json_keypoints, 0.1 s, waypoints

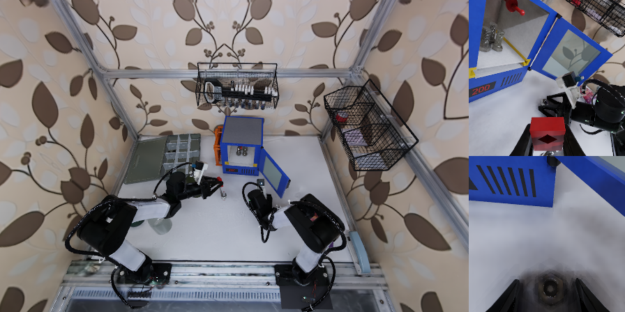R 335 -161 13, 80 0 -60, 0 -100 1, 56. L 322 22 156, 41 -90 -18, -73 -43 52, 28. Camera -127 -61 895, 63 2 -78, 1 -100 -2
{"right": {"points": [239.1, -160.2, 85.1, 335.3, -122.6, 13.1, 335.3, -198.7, 13.6]}, "left": {"points": [272.8, 129.8, 177.5, 304.0, 11.8, 168.9, 339.2, 32.6, 144.0]}}

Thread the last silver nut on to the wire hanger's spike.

{"right": {"points": [237.7, -159.6, 83.7, 333.7, -143.4, 11.4, 333.5, -179.2, 11.9]}, "left": {"points": [271.1, 129.4, 177.0, 314.3, 18.1, 161.4, 328.9, 27.0, 151.0]}}
